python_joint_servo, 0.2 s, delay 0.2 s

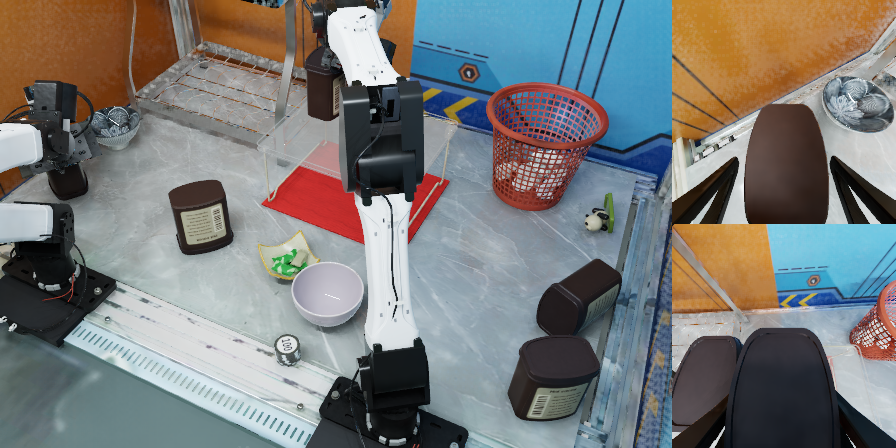R joints 36 120 124 -53 24 29, 480 -42 253, 72 1 -69, -2 -100 -4, 72. L joints 22 42 17 -17 -26 -23, 191 464 93, 45 66 -60, 83 -56 1, 94. Camera -437 -434 807, 66 32 -68, 44 -90 0
right.servo_j([0.622, 2.094, 2.163, -0.926, 0.421, 0.501])
right.gripper.move(0.072)
left.servo_j([0.388, 0.735, 0.290, -0.299, -0.462, -0.402])
left.gripper.move(0.094)

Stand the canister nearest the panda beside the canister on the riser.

right.servo_j([0.625, 2.090, 2.068, -0.800, 0.464, 0.509])
right.gripper.move(0.031)
left.servo_j([0.432, 0.802, 0.256, -0.154, -0.412, -0.351])
left.gripper.move(0.095)
